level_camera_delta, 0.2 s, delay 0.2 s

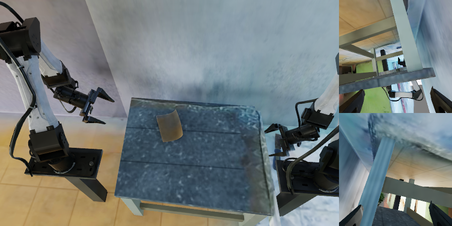R 367 950 462, -75 66 3, 17 23 -96, 91. L -288 789 542, 80 59 -9, 27 -22 94, 92. Camera 1119, -4 83 55, 100 5 0

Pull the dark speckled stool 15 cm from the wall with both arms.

R484463527487519528501 L531556513480490482500
